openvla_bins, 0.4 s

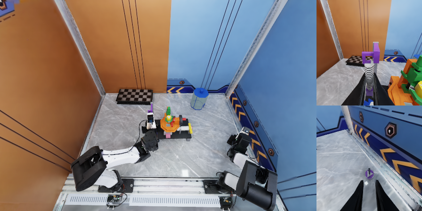R 532 216 883, 52 -21 83, 80 45 -39, 26. L -47 68 778, -10 -78 61, 99 -8 7, 15. Camera 897, -1 -64 -77

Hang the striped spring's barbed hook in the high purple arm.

128 128 128 128 128 128 68 133 129 128 127 131 131 0
